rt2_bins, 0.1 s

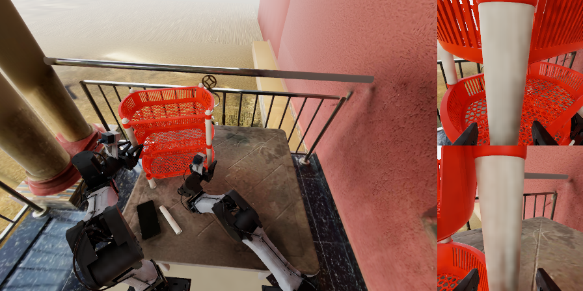R 479 102 141, 88 -46 9, -46 -89 -1, 54. L 403 379 295, 93 -37 -1, -37 -93 3, 51. Camera -72 35 814, 69 4 -72, 7 -100 2

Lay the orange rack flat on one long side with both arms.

0 128 128 128 128 128 128 133 128 128 128 128 127 128 134
